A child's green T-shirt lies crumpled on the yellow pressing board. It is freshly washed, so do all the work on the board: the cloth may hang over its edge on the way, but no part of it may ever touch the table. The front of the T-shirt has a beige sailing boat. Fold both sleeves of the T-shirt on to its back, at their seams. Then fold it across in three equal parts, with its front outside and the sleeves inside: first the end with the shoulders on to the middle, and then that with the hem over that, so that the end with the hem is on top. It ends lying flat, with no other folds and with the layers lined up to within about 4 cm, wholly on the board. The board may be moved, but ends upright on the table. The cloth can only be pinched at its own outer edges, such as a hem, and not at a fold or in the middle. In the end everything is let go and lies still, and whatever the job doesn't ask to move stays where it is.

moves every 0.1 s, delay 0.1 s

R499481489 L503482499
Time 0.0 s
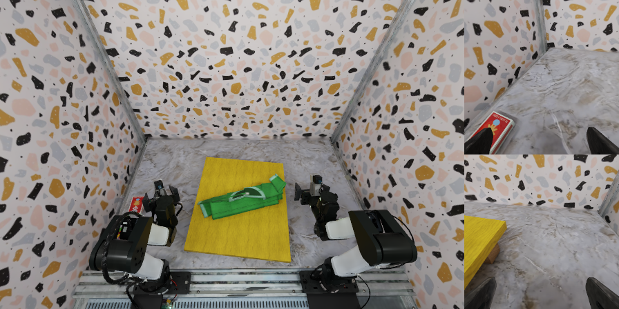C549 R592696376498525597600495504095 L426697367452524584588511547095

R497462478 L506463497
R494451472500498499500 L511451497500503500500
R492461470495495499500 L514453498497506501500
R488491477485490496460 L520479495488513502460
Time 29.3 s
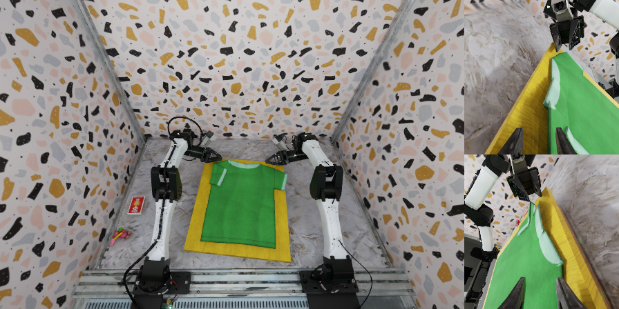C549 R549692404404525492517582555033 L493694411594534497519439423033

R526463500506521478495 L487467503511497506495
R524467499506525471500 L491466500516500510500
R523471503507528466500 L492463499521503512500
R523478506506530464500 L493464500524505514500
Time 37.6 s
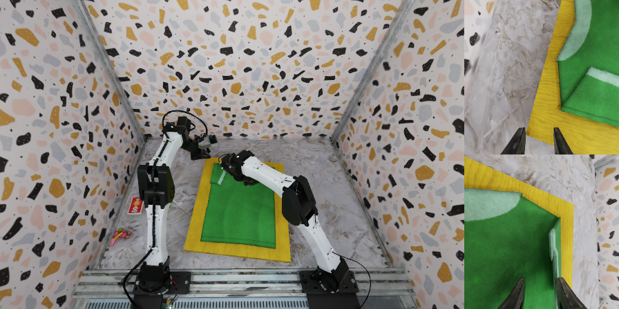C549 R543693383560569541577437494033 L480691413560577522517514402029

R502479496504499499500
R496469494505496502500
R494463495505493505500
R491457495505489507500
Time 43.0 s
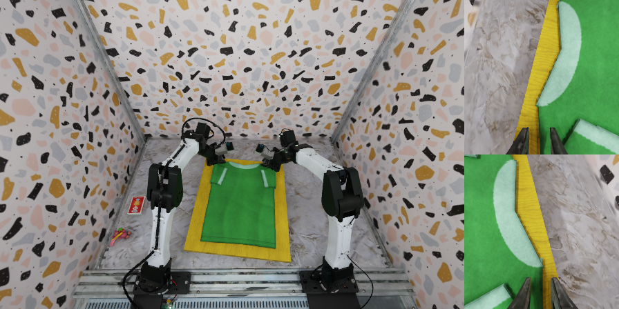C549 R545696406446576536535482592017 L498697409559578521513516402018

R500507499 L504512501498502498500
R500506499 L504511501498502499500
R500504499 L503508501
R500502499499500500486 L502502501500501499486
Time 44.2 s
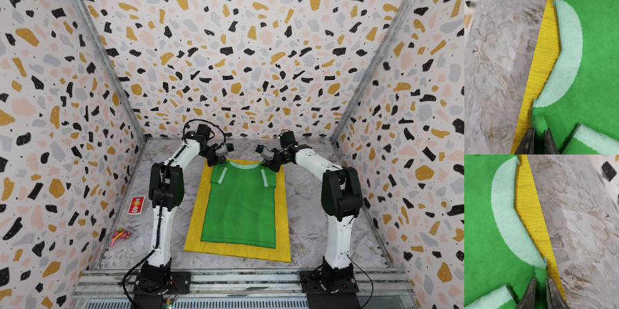C549 R545698406446577535536483592011 L499699409561577519512515402011

hold
L500501498
hold
hold
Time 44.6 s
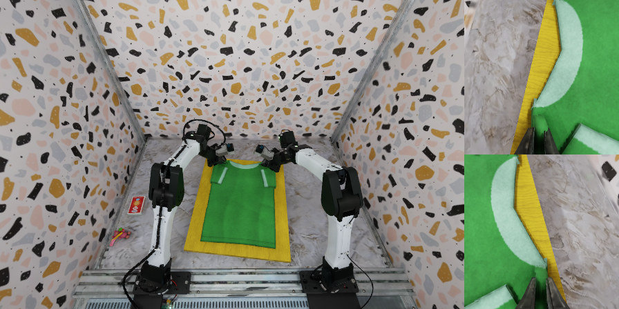C549 R545698406446577535536483592011 L499700409561577519512515402011

hold
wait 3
R501482495502498505490 L497483495501501497490
R502464491505497509490 L496464491502502493490
R502448484507495512490 L496448484503504490490
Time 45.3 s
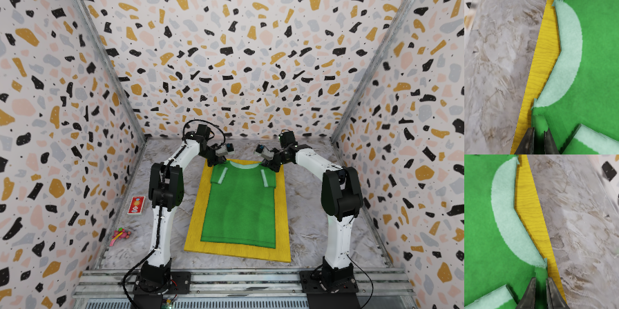C549 R545698405445576534536484592011 L499699409562577518511514402011

R501432478510494514490 L497433481506505488490
R500419476513493514490 L497424477508506488490
R499417474515492513490 L499423473509507489490
R498425468514490511490 L500431467508508490490
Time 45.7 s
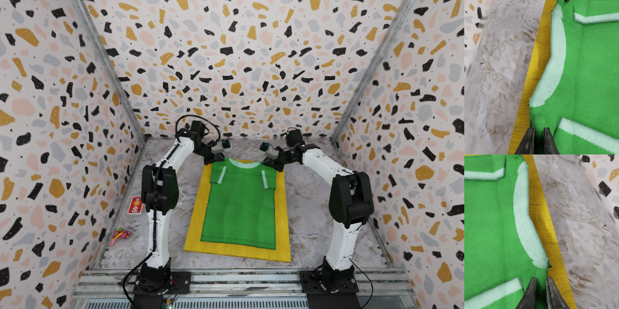C549 R545685399436569534533485593011 L498686403568571518509515402011

R498435463513490509490 L500439462507508491490
R499443457513489507490 L499446457506509492490
R499446453514489506490 L498448454507509493490
R498455448519489504490 L498457450511509494490
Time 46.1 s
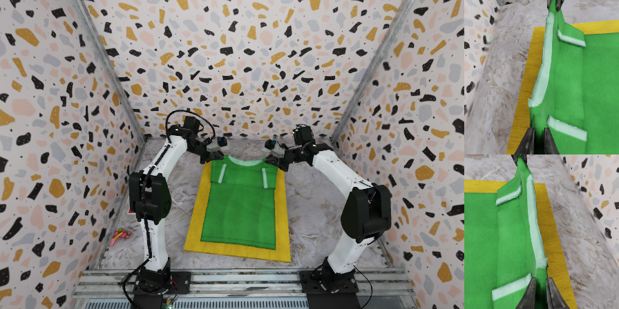C549 R544670388429562533527481594011 L497671392574565515503519402011

R497463446523489502490 L497466447515509495490
R495476446527490500490 L497477449519508496490
R494481452531491500490 L499482456524508496490
R496490461534493500490 L501491464528507496490
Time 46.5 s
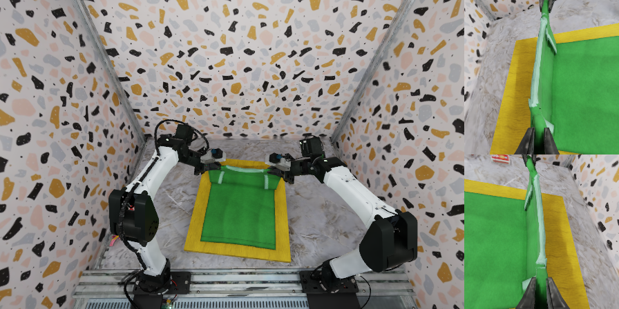C549 R543666368425558532518471594011 L495666373577562514497526403011

R498495469535496499490 L501497469529506496490
R498502476535497499490 L503504474530506496490
R498506480535498499490 L504508479531506496490
R499512483535498499490 L504514483532505496490
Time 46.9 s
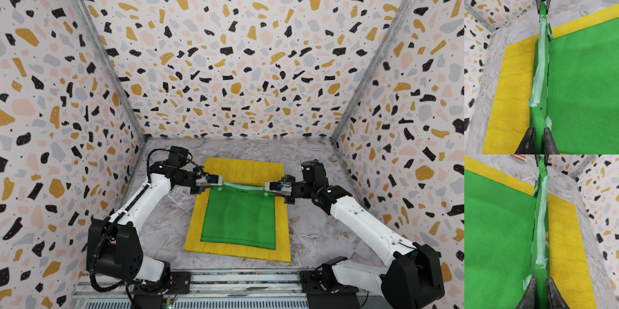C549 R542674353424553537509452587011 L493674358578558521493542410011

R499514485534498500490 L503517485532504496490
R498515489532499501490 L503519489532503496490
R497515492529500501490 L503519493531502496490
R498498502525501503490 L504503504526501497490
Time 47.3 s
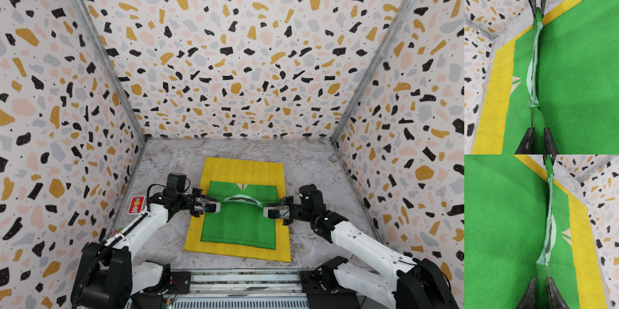C549 R541689342424550542502437578011 L492689346581552528490558419011

R500486509520502504490 L504487513521500498490
R502483510513503504490 L504474519518499498490
R502483509511503503490 L503476516514499498490
R502484508510502503490 L502480512511499499490
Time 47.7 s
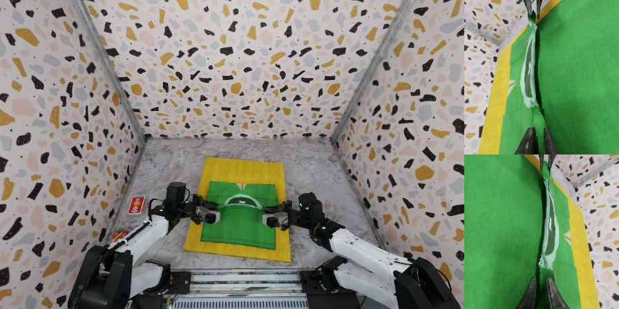C549 R541691342424545547502430571011 L493692345582547533490568427011

R502485507510502503490 L502483510509499499490
R501486506509501503490 L502486508507499499490
R500487504507501502490 L501489507505500499490
R500490503505501502490 L501493505
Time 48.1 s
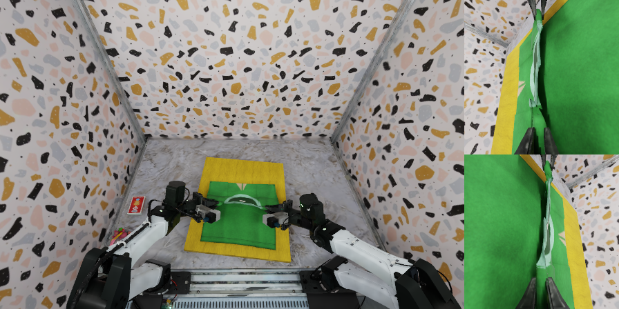C549 R541689343424541549503426567011 L493689347582544536491573432011

R500494502 L500495504
R500498501 L500497502
hold
R500502499
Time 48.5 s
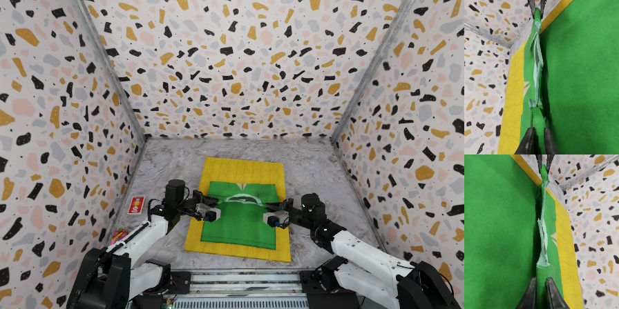C549 R541687343423538552505423564011 L493687348582543538491575434011

R500502499
R500502499
R500502499
R500502499
L500502499
L500502499
L501502499
L501501499
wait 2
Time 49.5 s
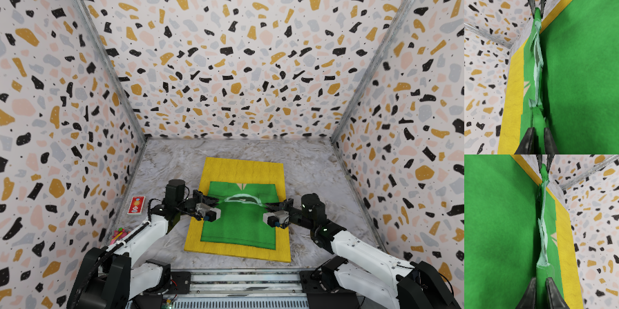C549 R541687344424538552505423564011 L494687349582543537491574434011

hold
R500501500499500499523 L500501499499500500524
R500501500499500500523 L500500499499500500524
R500500500500500500518 L500500499499500500518
hold
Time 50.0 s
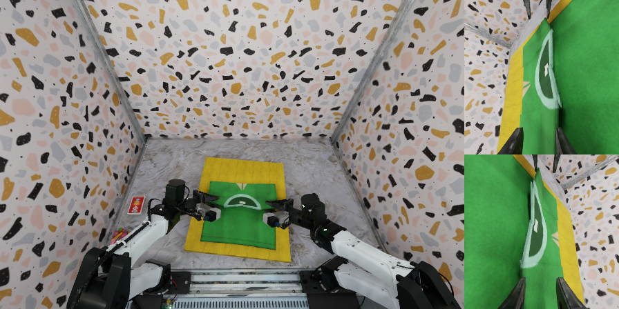C549 R541687343424539552505424564033 L494688348582543537491574433034

hold
hold
R505488497 L495489497
R510477494 L489477495
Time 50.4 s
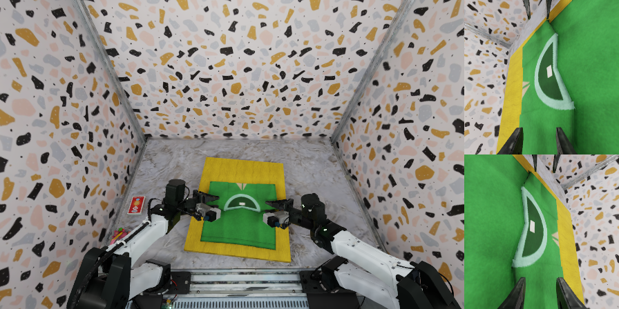C549 R541688343424539552505424565033 L493688348582544537491573433034

R511470488497499501500 L486471490498500500500
R509467485493498501500 L485472485494500500500
R502483474480497501495 L489491471479501501494
R498501464467498502495 L492507461467501502494
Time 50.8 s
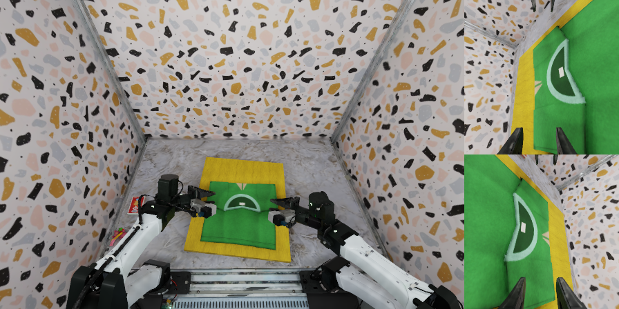C549 R544678341424538552507424565032 L490677347582543537493573432033

R494515455456498502500 L495519452457501503500
R491519450450498503500 L496524446451500503500
R490522446448499504500 L496531442447500503500
R489524444448500505500 L496535438445499502500
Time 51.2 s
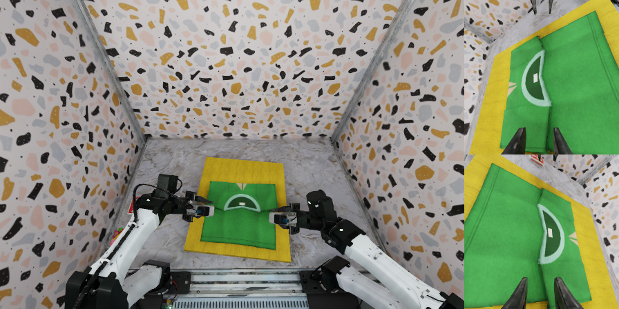C549 R543681330422552535508454588028 L488679337581555519490545411028

R488530441447500506500 L496537435444499502500
R488533441446501506500 L497536433445499502500
R492526456460501504500 L498527448459499501500
R495511473475500503500 L498516464473499500500
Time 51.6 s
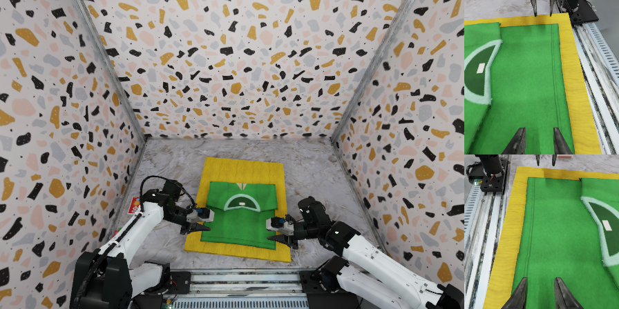C549 R540690315420559508510501599028 L487689322579561491490498400028

R496498488488500503500 L499504479486499499500
R497496492493498503500 L500502485490499499500
R497497494496498502500 L500503487492499499500
R498497494497497502500 L500504488492499500500
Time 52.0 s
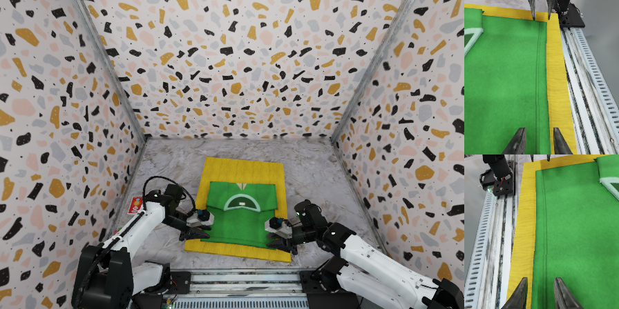C549 R539692311419559501512516598028 L487691317579559484491487401028

R498497496 L500503490494500500500
R499498497 L500501493496500500500
R499498499 L500501497
L500501498
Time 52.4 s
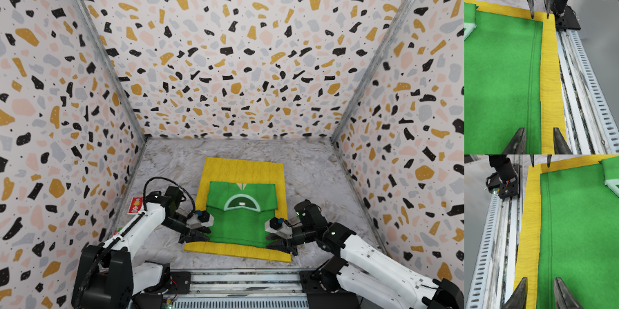C549 R539692310418558498510518598028 L487692315579558482491481402028

hold
R500498501
R500498501
R500498502
R500498502
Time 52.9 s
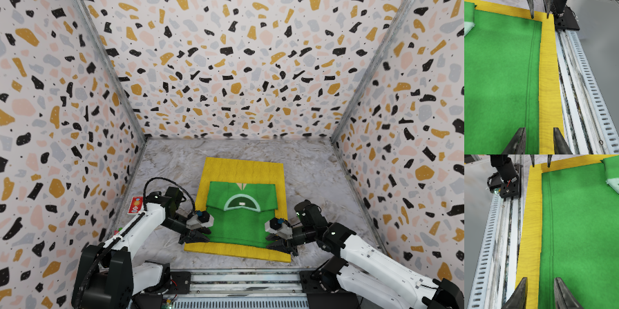C549 R539692310418558497510519598028 L487692314579558481491480402028

R499498502
hold
hold
hold
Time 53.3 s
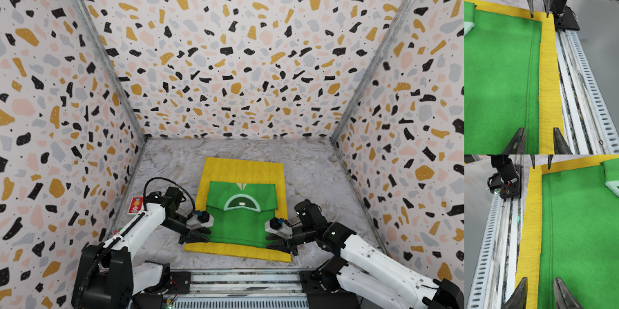C549 R539691310418557497509518598028 L487692314579558481491480402028

hold
R500505499501501500500 L499506500
R500509498 L498510500501501500500
R500513498500502500500 L497512500
R501518497499503498500 L498511502
R501519497499504498500 L498510504503502500500
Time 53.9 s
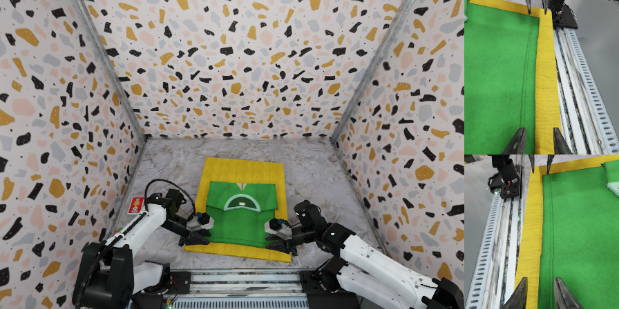C549 R538692309418557497509517598028 L487694313579558479491478403028

R501517498500504499500 L497510504503502500500
R501516499500504499500 L497511504503502500500
R501515499500504499500 L497511503503502500500
R501512499500503499500 L498508503504502500500
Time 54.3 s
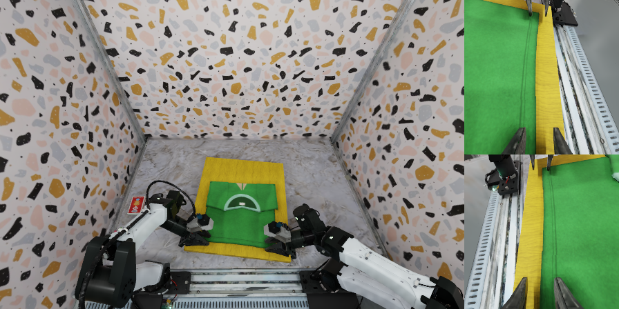C549 R538696308418557498510518598028 L486697313579557478490477403028

R502510500499503499500 L498505504504501500500
R502508501499503499485 L498503504504501500486
R503508500499502499485 L498503504503501500486
R503509500499502499492 L498502503503501500492
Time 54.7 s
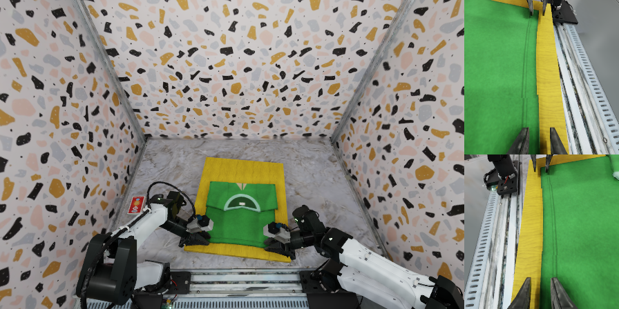C549 R538696308418557499511517598017 L486698313579557478489479403018

R503509500 L498502503
R503508499 L499502503
R502504500 L499502502
R502504500500501499486 L499501501500500501486
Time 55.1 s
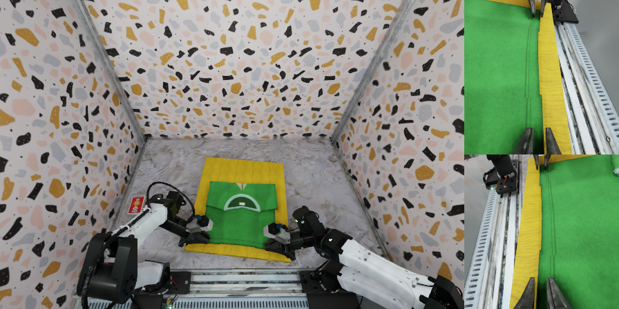C549 R538697308418557499511517598013 L486698314579557479488480403014

R502504500499501498486 L499501500500500501486
R502504500499501498489 L499500500500500501489
R502504500499501498489 L499500500500500501489
R502503500500501498489 L499500500500500501489
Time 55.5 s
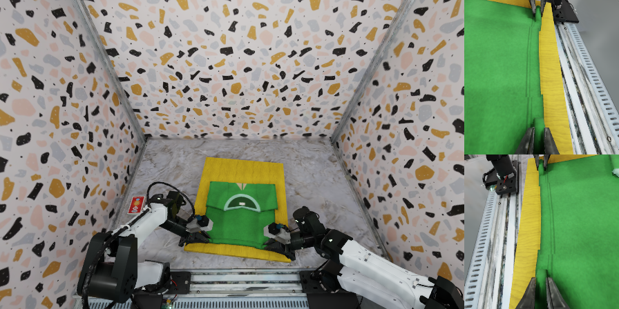C549 R538698308418557500512518598011 L486699314579557479488481403011

R501503500
R501503500
R501503499
R501502500
R501502500
R501502499
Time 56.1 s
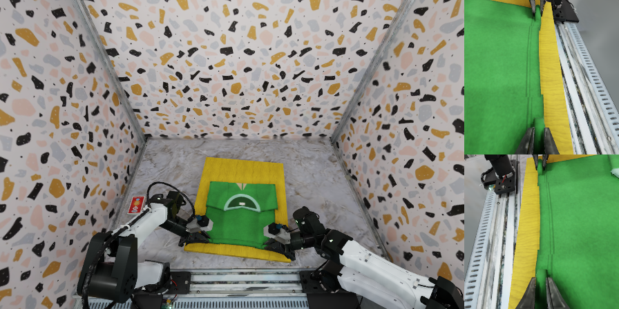C549 R538698308418557501512517598011 L486699314579558479488481403011

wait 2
R501501498
R501501498
R501501498
R501501498
hold
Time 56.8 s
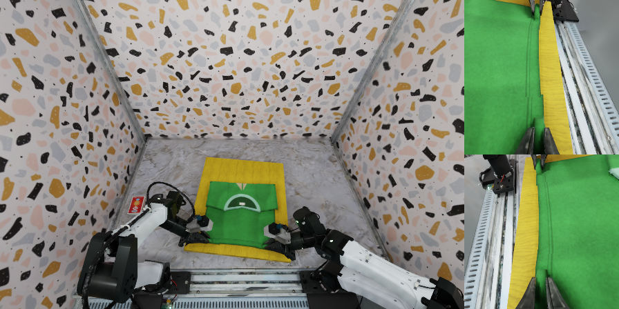C549 R538698309418558501513516598011 L486699314579558479488480403011

hold
R501482502503500500490 L500481504507500499490
R503463506507500500490 L499463508514499498490
R503448513511500500490 L501448516517499497490
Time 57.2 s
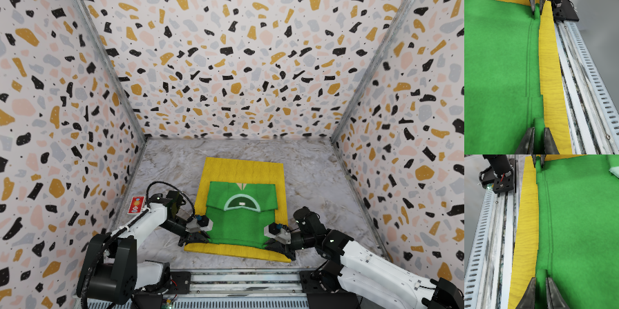C549 R539697308419559501514517598011 L485696314578559481488484402011

R501436522515499502490 L502445519515500497490
R500435529517499502490 L503450522508500497490
R500438532517498501490 L504454524505500498490
R501446537507498502490 L505461531495500499490
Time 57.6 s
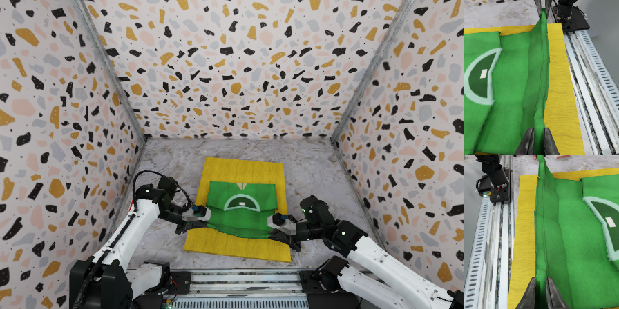C549 R540681314420560510516505599011 L486678322580560493489503401011

R501452542498498503490 L506466537486500500490
R501458545488497506490 L507473542479499500490
R499459543483495509490 L507478542476498500490
R498466542478494511490 L507485540480497500490
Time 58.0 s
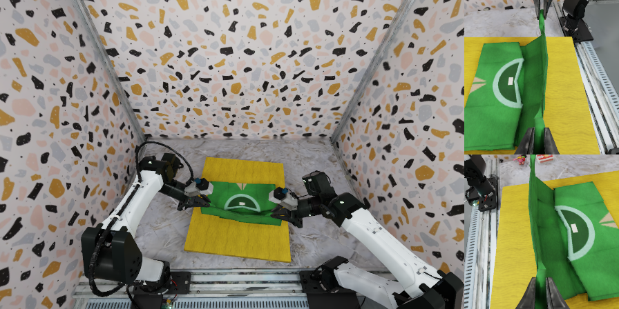C549 R543671330423563509522513597011 L487667337579560488489494401011

R499471540475495513490 L507492540484496500490
R499481540473495514490 L507503540485495500490
R500490540472496514490 L508510543486493500490
R500499540474497513490 L508519545483492500490
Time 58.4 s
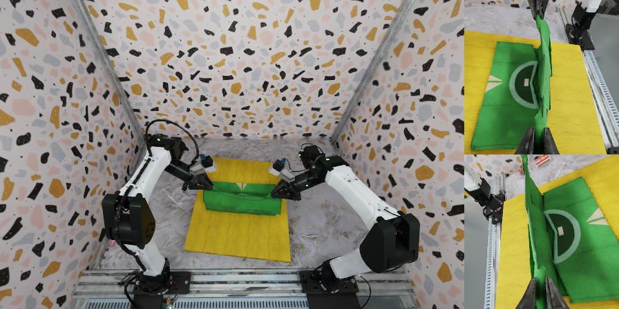C549 R544668348420560490521542588011 L489665352578559482492481402011

R500504539476498513490 L508525546482491500490
R500511537482499511490 L507533544479490500490
R501517536487500510490 L507539541476489500490
R501525533490501509490 L506545535476489500490
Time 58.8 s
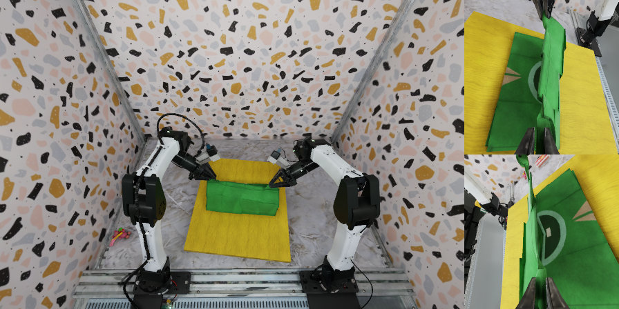C549 R545676361418551474518566573011 L491673366578559478501465406011

R501530532492502509490 L507547531477491499490
R499518523495503508490 L506532520484493498490
R498504515499503508490 L506516512490495497490
R497490510503502507490 L505502504495497497490
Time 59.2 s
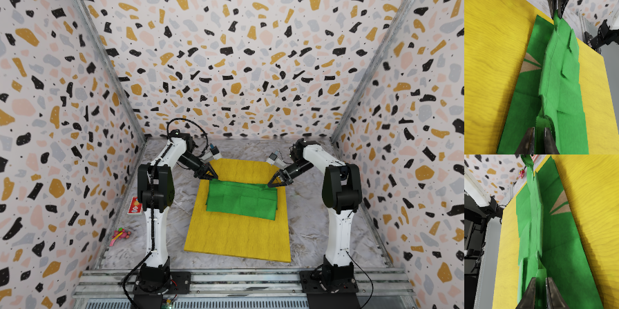C549 R547688368417546469517575564011 L491687375578556473509447416011

R497486510504502507490 L504501503498498497490
R497487510504502507490 L504502503498498497490
R497487509503502507490 L504502502497498497490
R498490508502502506490 L504502502498499497490
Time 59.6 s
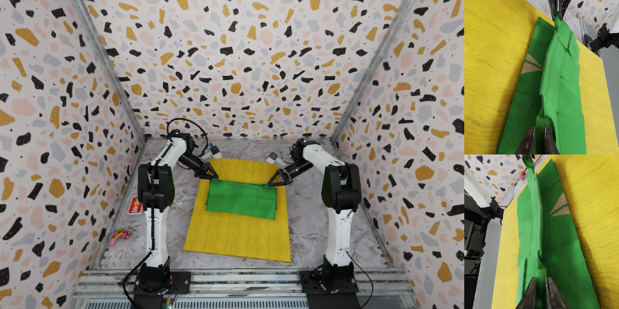C549 R546687369416545470516574566011 L492686375578556473510446416011

R499494505501502504490 L504503502498499497490
R499499503 L503503502
L502502501
R499502500
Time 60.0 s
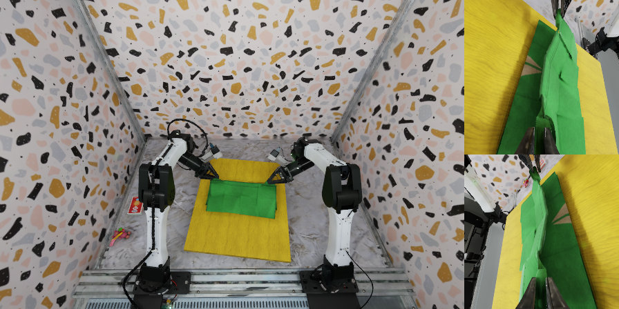C549 R546685371413542472513573567011 L492687375580553473510444418011

R500503500
R500503500
R500503500
R500503500
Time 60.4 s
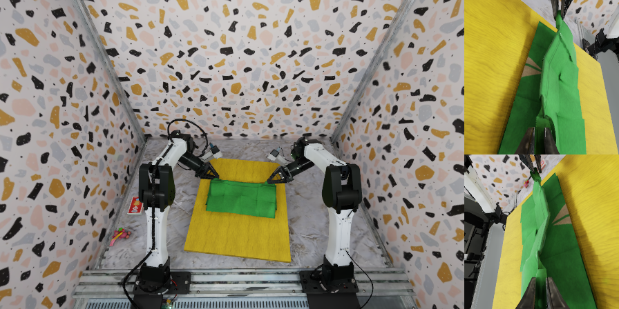C549 R546685371413541472513573567011 L492687376580553473509444418011

R500503500
R500502500
hold
hold
hold
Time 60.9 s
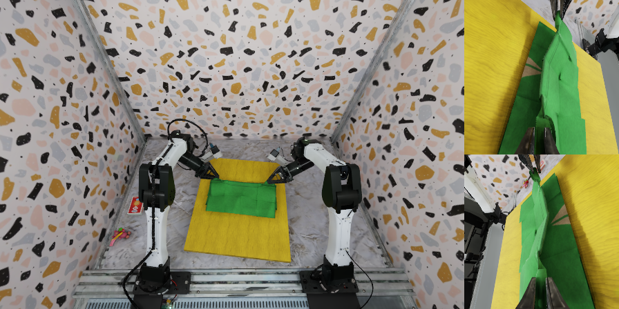C549 R546685371413541472513573567011 L492687376580553473509444418011

hold
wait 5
R500501499500500500523 L500500500501500501524
R500501499500500500523 L500500500501500501524
R501500500500500500518 L500500500501500500518
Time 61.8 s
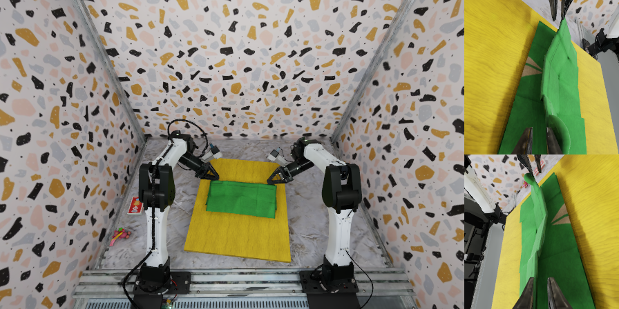C549 R546685371413541472514574566024 L492687376580553473509444418024

R500499500 L499498500
L499498500
L500498499
R505489502502502499500 L495487501502498501500
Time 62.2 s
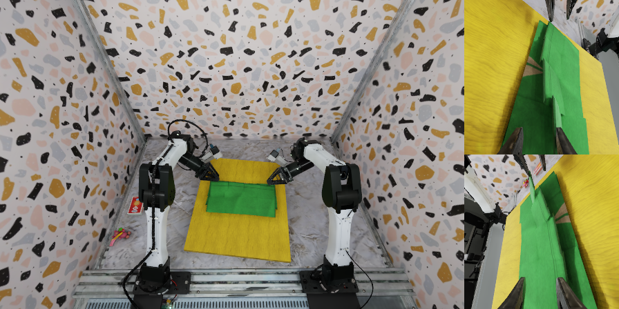C549 R546686371413541472514574566033 L493688376580553473509444417034

R510479504503505499500 L491477503503495501500
R516470505506507498500 L485468503505493501500
R520462504509509496500 L480460504508491502500
R526462497516511490495 L473463500512489507494
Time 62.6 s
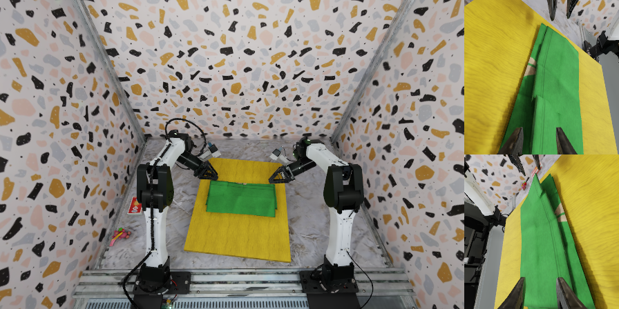C549 R549683372413542476518574565033 L490684377581554477513445417034

R530468491520513483495 L467471497514489511494
R535478487525515476500 L461481495516487517500
R539484490529516472500 L456487498519486520500
R542489492530519470500 L453491499521484521500
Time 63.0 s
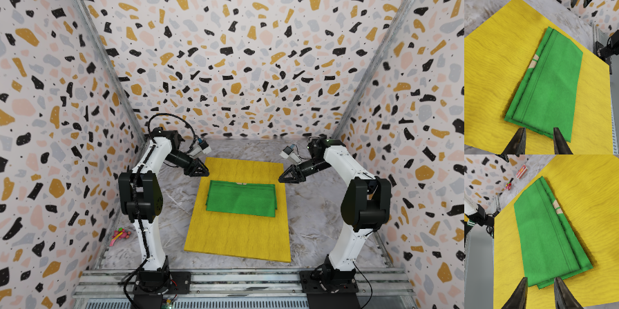C549 R557674366419558494536558573028 L481675374578563493527457414028

R545491496531521470500 L451491502523483521500
R547491498532523471500 L449490504524482521500
R549489499533524471500 L448489506525481521500
R537489507526518479500 L463491509519486516500
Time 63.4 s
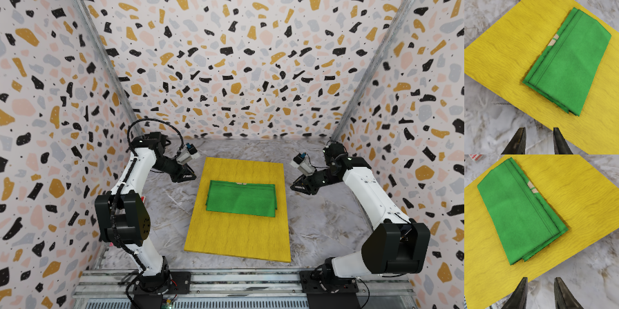C549 R569673357440576524561524576028 L467673369564575516546479414028

R524489513518512487500 L477493512514491511500
R514491518511507493500 L489495515509495506500
R509495514507504496500 L493499512505497504500
R506495511506503498500 L494497509504498503500
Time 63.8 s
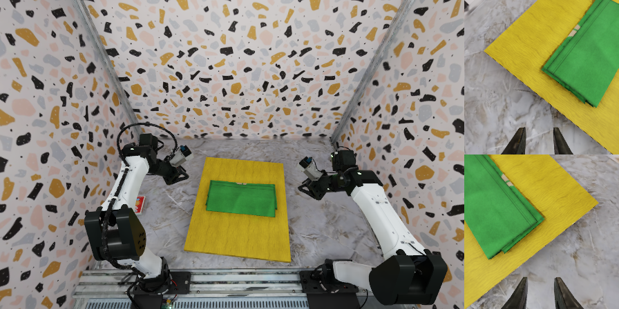C549 R575671357454579541570505571028 L461672370555578529554493416028

R505495510505503498500 L495496508504498502500
R503495507505502499500 L496496507504498502500
R501496504503501499500 L497496505503499501500
R500497502 L498496503
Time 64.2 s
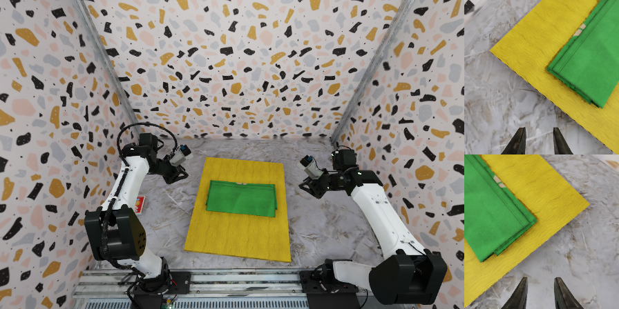C549 R576671359456578544572501569028 L460672372553579532555496417028

R500497500 L499497501
R499497499 L500497500
R499497499 L500497500
R499497499 L500497500
R499497499 L500497500
R499498499 L500497500
L500497500
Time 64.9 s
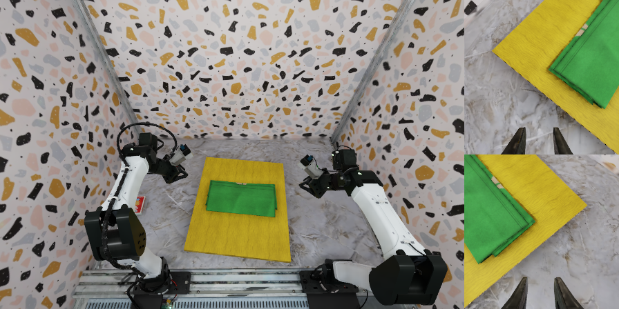C549 R577670360457578546572500569028 L459672372553579532556497417028

L500497500
L500498500
hold
hold
